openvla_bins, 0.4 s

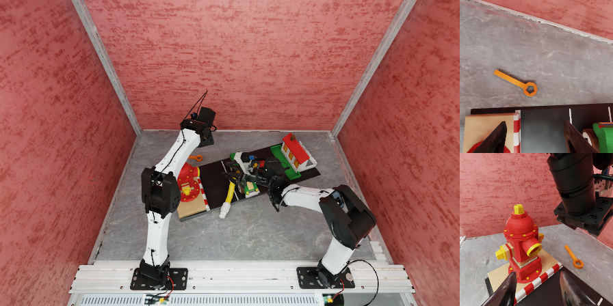R -12 63 813, -95 -22 21, 30 -74 61, 46. L -138 -51 949, -17 10 98, 94 -26 19, 59. Camera 886, 1 -63 -78

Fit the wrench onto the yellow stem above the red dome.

128 128 128 128 128 128 125 128 151 157 128 112 108 158
